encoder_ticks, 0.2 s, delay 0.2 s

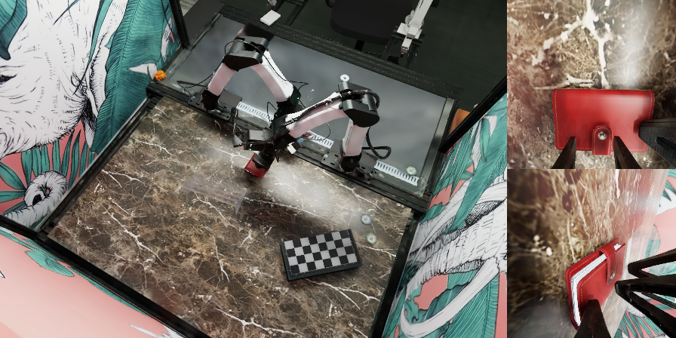R joints 96 116 64 -50 53 15, 96 2 27, 81 -4 -58, 58 -1 81, 0. L joints -58 95 57 -37 7 31, 154 11 45, 1 -27 -96, -100 2 -2, 36. Camera 687 270 1150, -40 -22 -89, -47 88 -1
3143,3373,2772,1475,2656,2222,0,1390,3129,2694,1623,2123,2404,36

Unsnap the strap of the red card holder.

3144,3381,2764,1499,2666,2208,0,1389,3148,2675,1635,2131,2414,36
